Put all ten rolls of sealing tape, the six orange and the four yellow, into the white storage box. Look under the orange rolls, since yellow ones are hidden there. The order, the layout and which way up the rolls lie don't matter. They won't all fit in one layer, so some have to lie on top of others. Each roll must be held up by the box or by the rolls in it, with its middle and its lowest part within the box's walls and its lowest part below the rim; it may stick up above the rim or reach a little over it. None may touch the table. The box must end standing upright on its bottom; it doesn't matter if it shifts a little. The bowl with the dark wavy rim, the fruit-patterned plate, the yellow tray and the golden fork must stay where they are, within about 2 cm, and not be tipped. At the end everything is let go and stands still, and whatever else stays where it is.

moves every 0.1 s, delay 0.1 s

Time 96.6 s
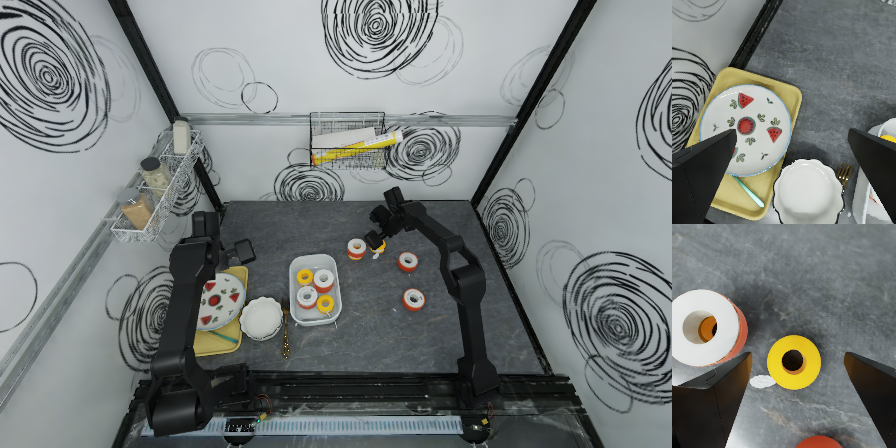C550 R542706407472590533574499567072 L423667350477585548590500543085

hold
hold
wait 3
R500506499
R500511498
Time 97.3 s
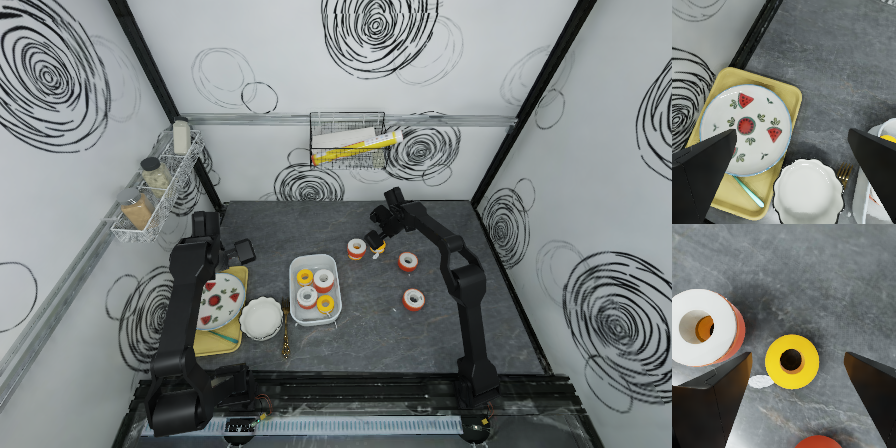C550 R542706407471590533574499567072 L423667350477585548590500543085

R500514498
R501514498
R501514499
R500515499
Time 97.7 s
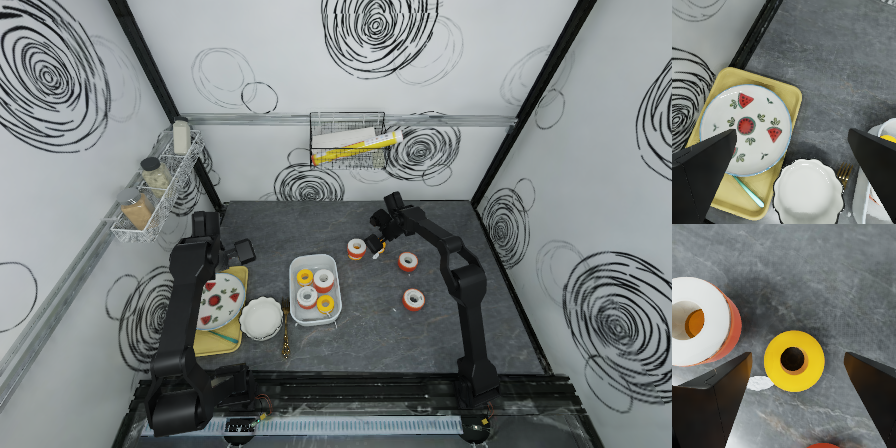C550 R542712406471590533574499567072 L423667350477585548590500543085

R500515500
R500515500
R500514500
R500512500
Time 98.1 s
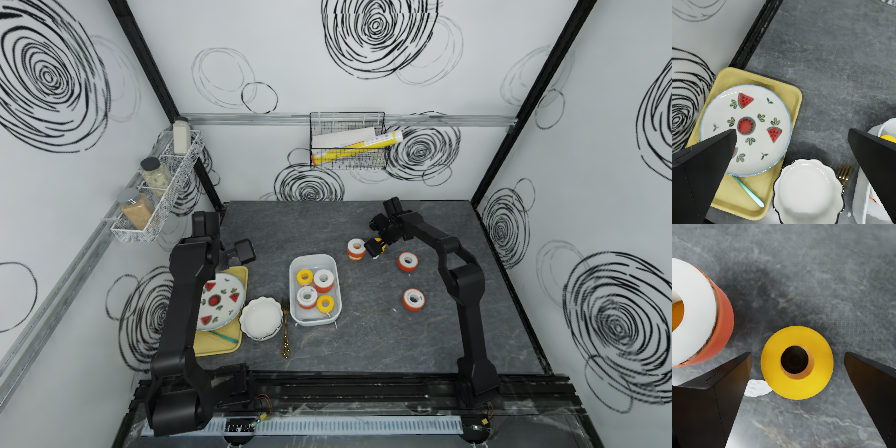C550 R542717406471590533574499567072 L423667350477585548590500543085

R500508500499500500471
R500503500499500501471
R500500501500500500483
R501501500500500500490
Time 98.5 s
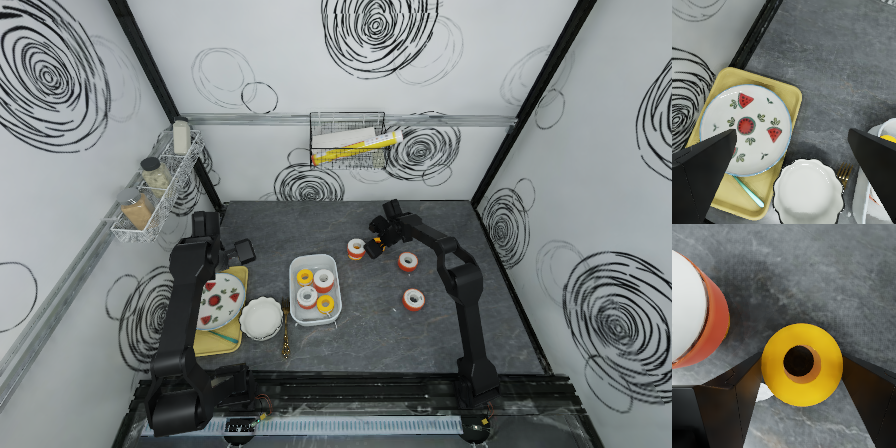C550 R542719406471590532574500567054 L423667350477585548590500543085

R501501500500500500490
R500501500500500500490
R499492499
R500484499
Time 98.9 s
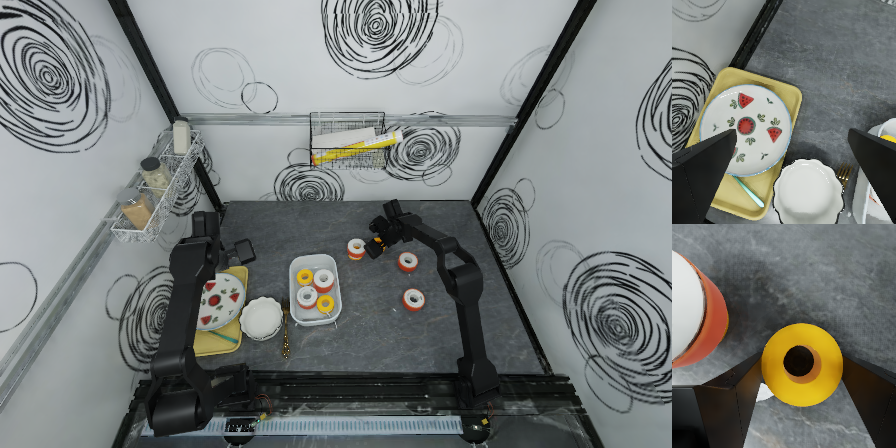C550 R542719406471590532574499567054 L423667350477585548590500543085

R498468498
R495458496500499500490
R486453491500497501490
R478454486501495501490
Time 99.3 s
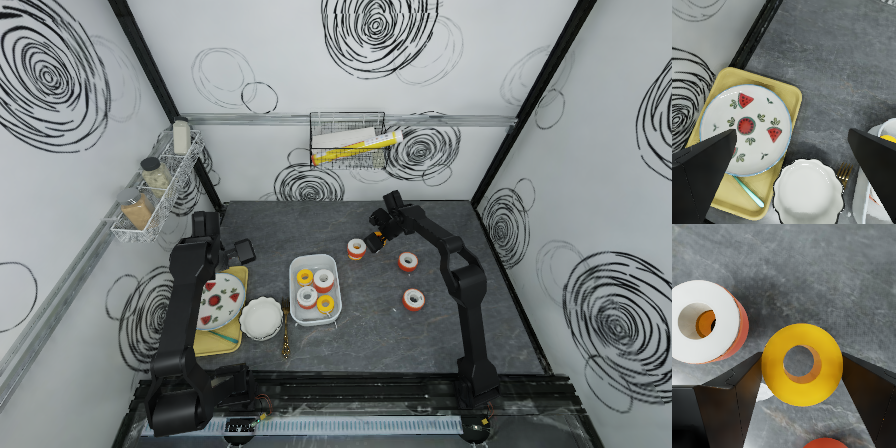C550 R540704404471590532573500568054 L423667350477585548590500543085

R485473490501497500490
R495490497
R503501501
R501500501
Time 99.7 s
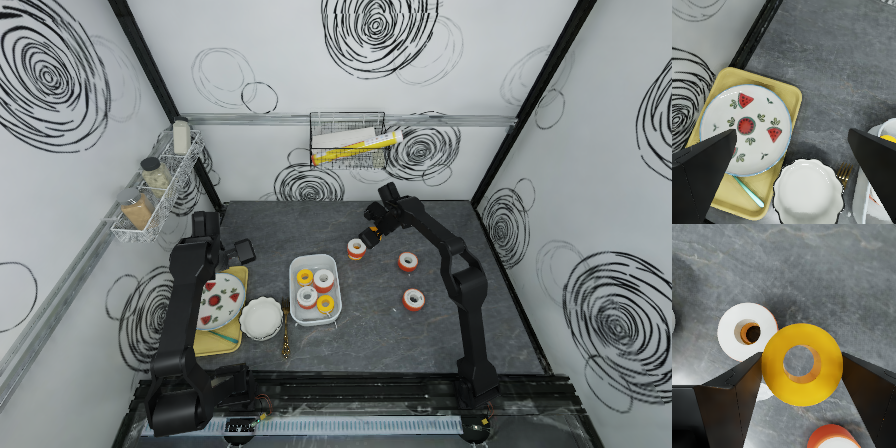C550 R536697402470590531571499570054 L423667350477585548590500543085

hold
hold
hold
hold
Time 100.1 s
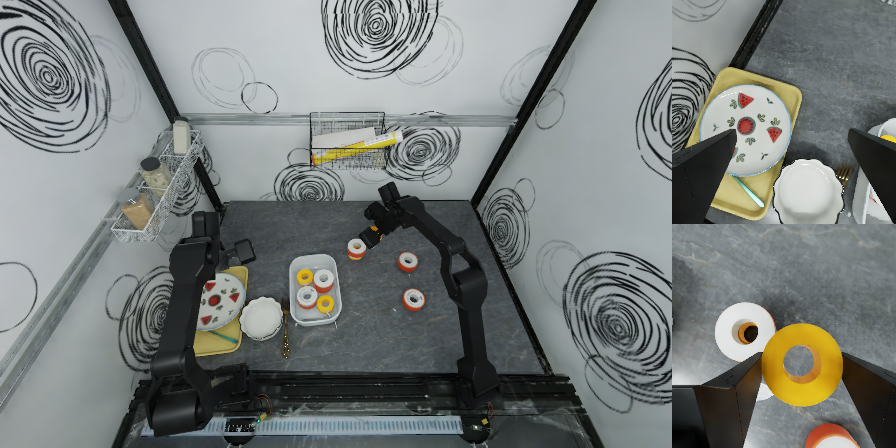C550 R536697402470590532571499570054 L423667350477585548590500543085

R491501498500498500490
R465501491500494501490
R432500480501488501490
R409501466501484502490
R397502453501481502490
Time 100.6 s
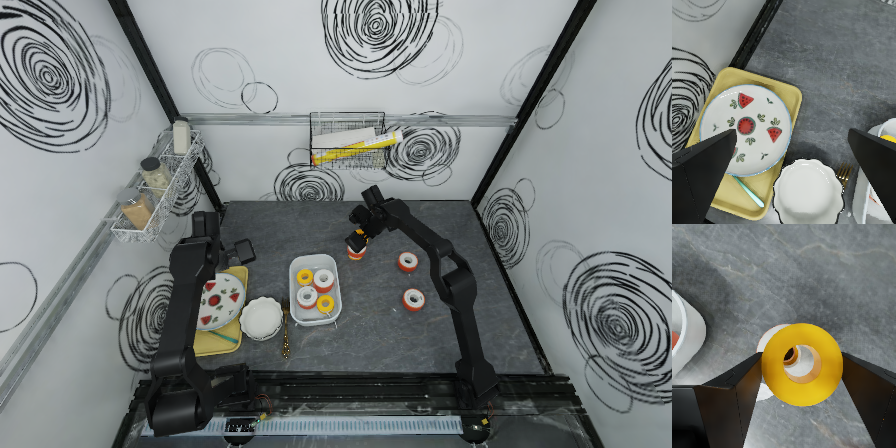C550 R513697394464589528560499580054 L423667350477585548590500543085

R397503442501481502490
R409503437501483502490
R430503443501486502490
R458501463501491501490
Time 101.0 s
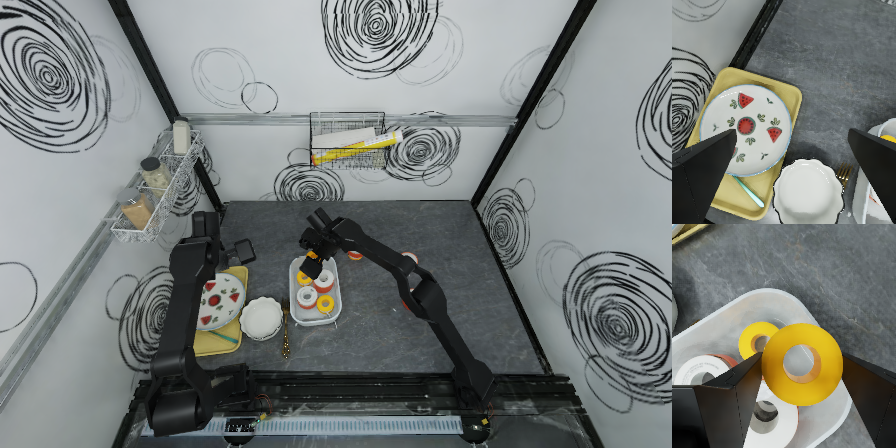C550 R476699369456588518539500592054 L423667350477585548590500543085

R484499486501497500490
R497499499
R501501502
hold
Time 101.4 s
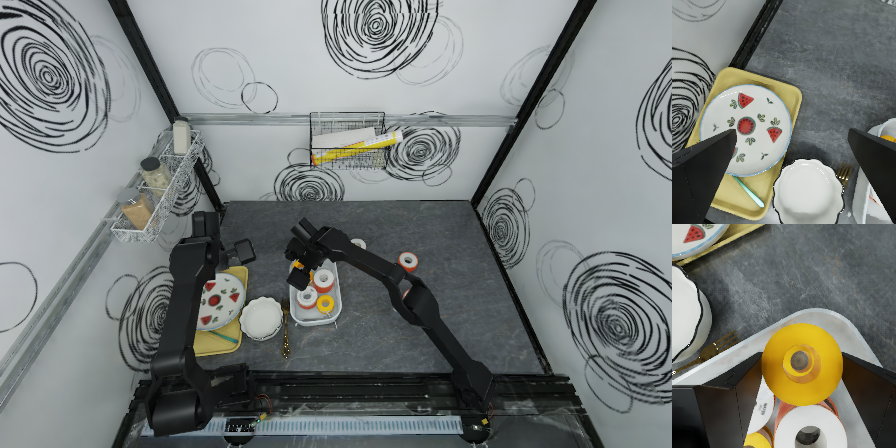C550 R472699366456588518537499593054 L423667350477585548590500543085

hold
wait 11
R501505501
R500511501
R500513501
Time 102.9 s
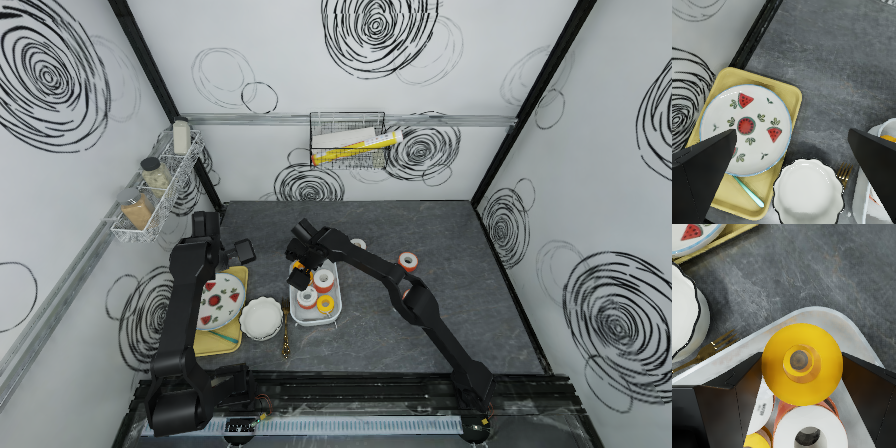C550 R473701366456588518537499593054 L423667350477585548590500543085

R499512501
R499512501
R500512500
R500514500
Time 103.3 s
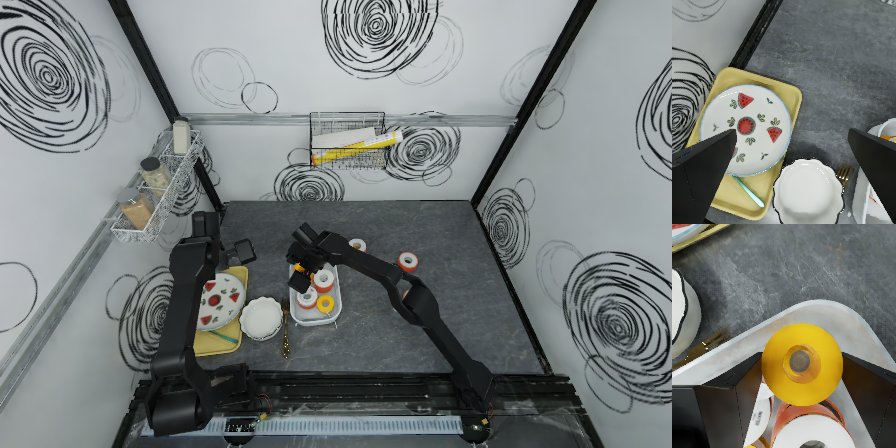C550 R473706366456588518537499593054 L423667350477585548590500543085

R499513501
R499509501
R500507500
R500503500500500500514
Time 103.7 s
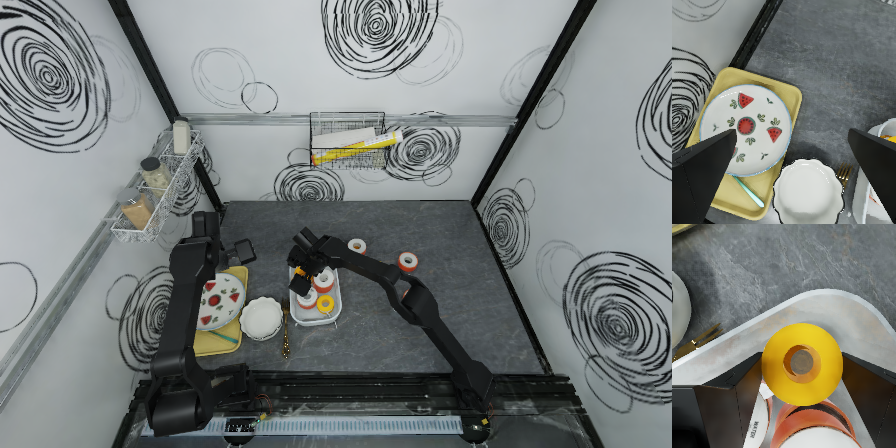C550 R473710366456588518537499593054 L423667350477585548590500543085

R500501500500500500513
R500499501500500500510
hold
hold
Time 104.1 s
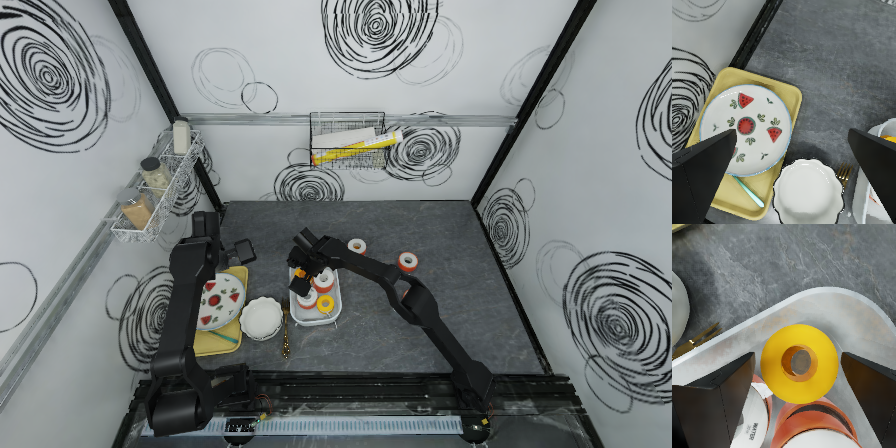C550 R473710367456588518537499593066 L423667350477585548590500543085

hold
hold
R500492500
R501484499
R516469502499505500519
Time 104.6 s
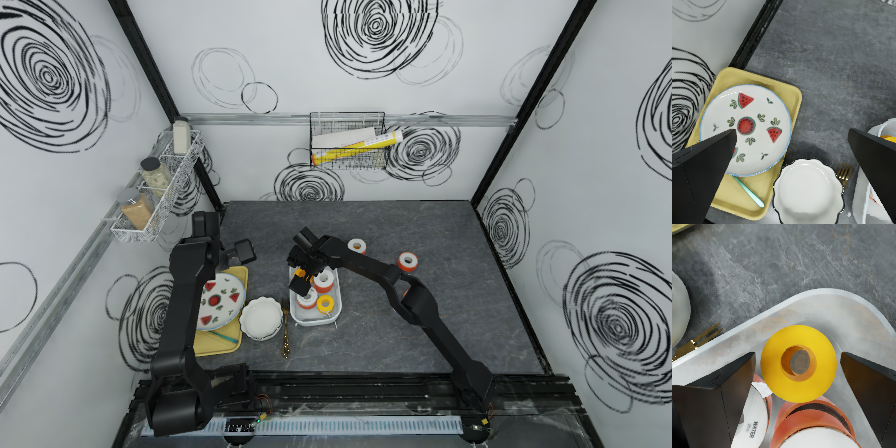C550 R473708367456588518537499593066 L423667350477585548590500543085

R531458506499510499519
R524472505499508499510
R508490502
R499501499
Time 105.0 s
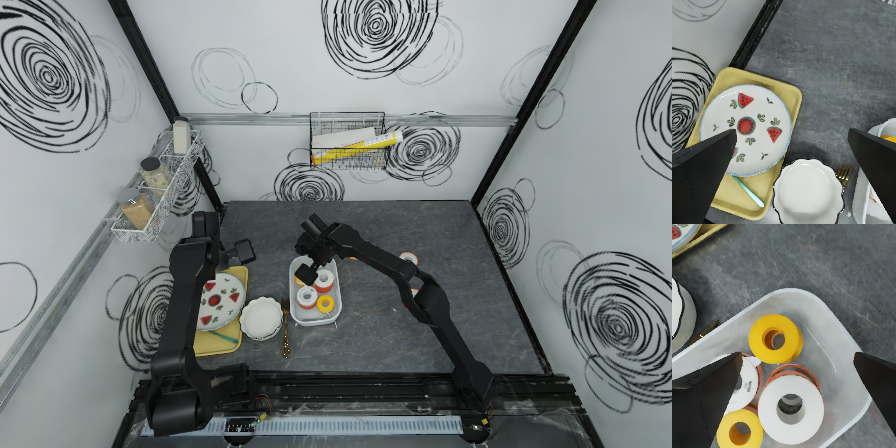C550 R480697368458588521545500589085 L423667350477585548590500543085

hold
hold
hold
R510502507500503499500
R535507523498512498500
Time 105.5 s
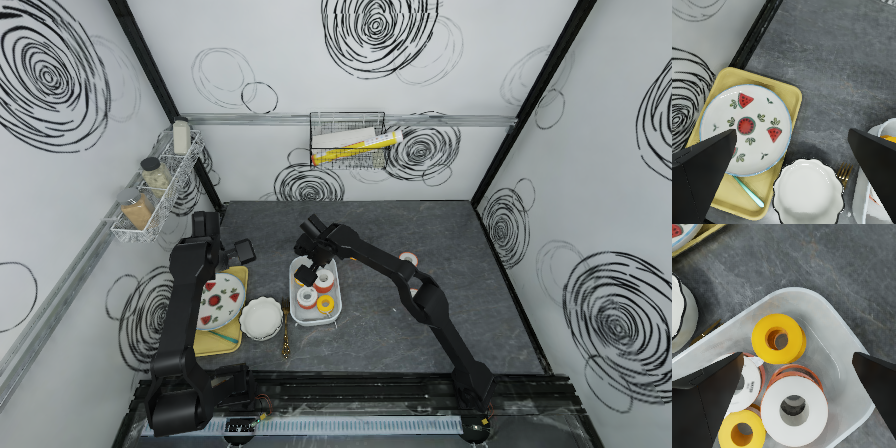C550 R481697369459589521546500589085 L423667350477585548590500543085

R570512542495525497500
R603518551493536496500
R624521546492542495500
R634523532492544495500
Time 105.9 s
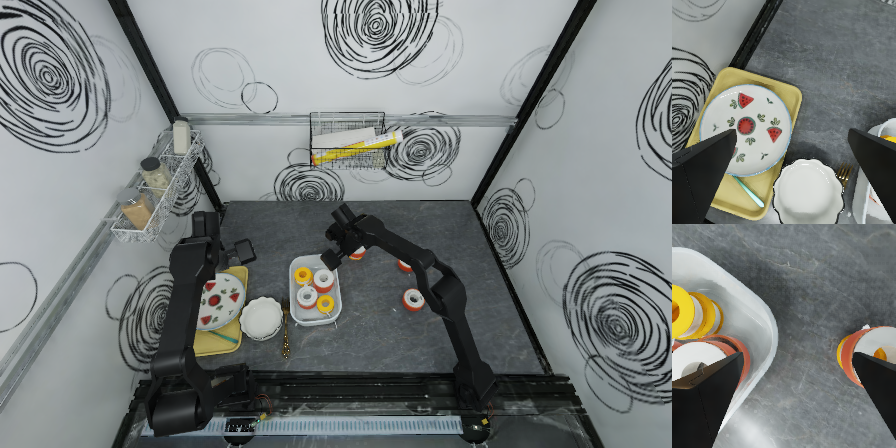C550 R517703387475593528579503561085 L423667350477585548590500543085

R631522514493543496500
R617520498493539497500
R590515490495531498500
R554509490497519499500
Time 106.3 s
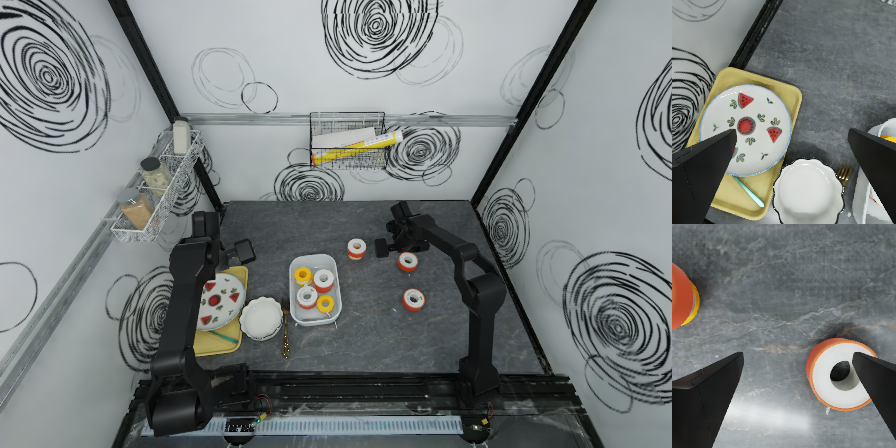C550 R564711389496596527599501510085 L423667350477585548590500543085

R521503495499508499500
R504501498
hold
hold
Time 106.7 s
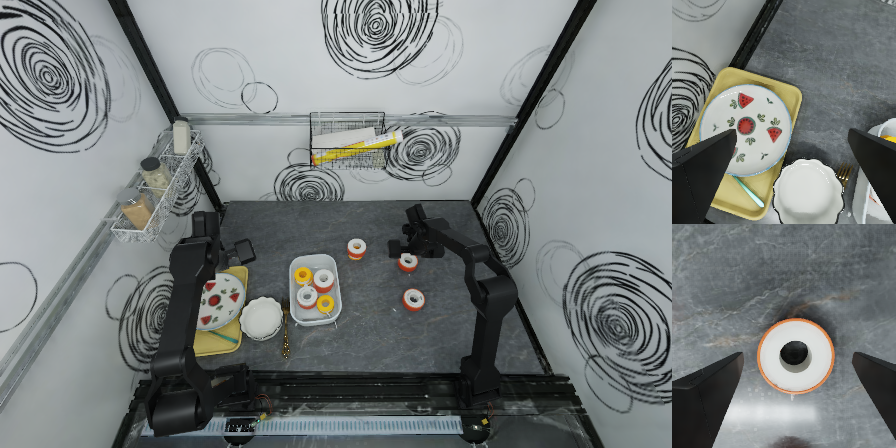C550 R569712388498596526600501504085 L423667350477585548590500543085

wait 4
R500505499
R500510498
R499514499
R500514500
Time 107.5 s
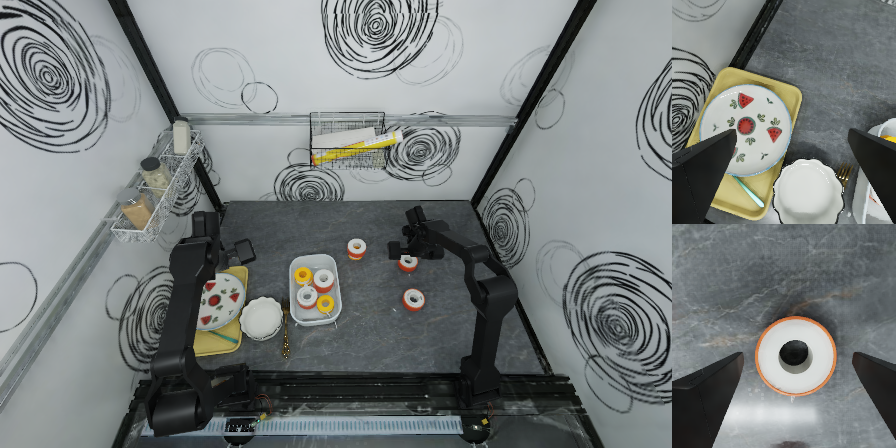C550 R569715388498596527600501504085 L423667350477585548590500543085

R500513500
R500512500
R500508500500500500470
R500504500500500500470
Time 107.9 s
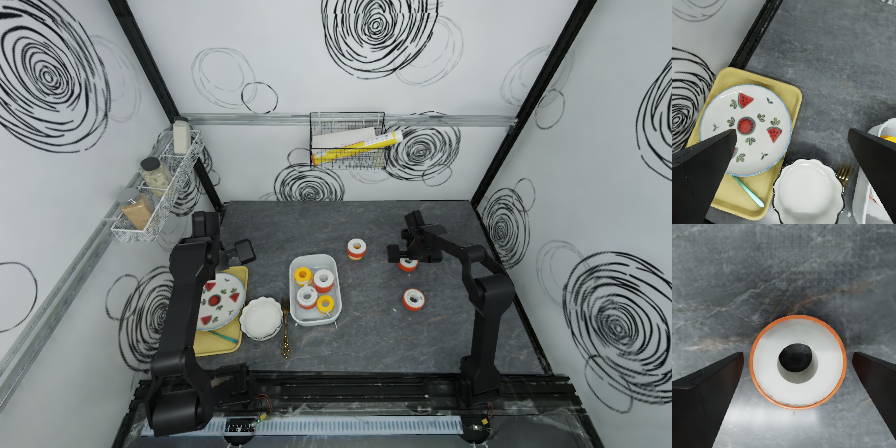C550 R569719388498596527600501504072 L423667350477585548590500543085

R500500500500500500484
R500500499499500500489
R500501500499500500489
R500501500500500500489
